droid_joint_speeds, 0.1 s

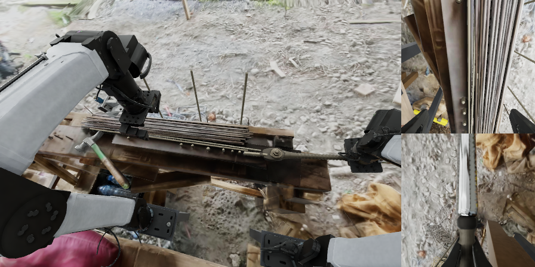R joints -23 104 48 -11 19 57, 313 -419 -8, 22 -44 -87, -97 -15 -17, 12. L joints 2 87 76 -80 1 -88, 257 240 156, -1 -1 -100, 100 1 -1, 94. Camera 54 2 563, 42 18 -89, 20 -97 -10

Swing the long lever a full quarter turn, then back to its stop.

[0.13, 0.20, 0.28, -0.07, -0.07, -0.20, 1.00, 0.00, 0.00, 0.00, 0.00, 0.00, 0.00, 0.01]
